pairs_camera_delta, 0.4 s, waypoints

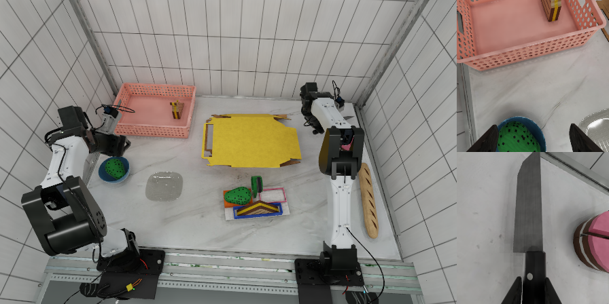R 399 -102 1042, 59 27 76, 45 67 -59, 20. L -372 -35 860, 19 -7 98, 95 26 -16, 74. Camera 856, 1 -56 -83

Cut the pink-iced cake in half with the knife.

R: position x=+53 y=-16 z=-64 rotation rx=-8.5 ry=-10.7 rz=-28.5 grip=-20 | L: position x=+0 y=+0 z=+0 grip=+1
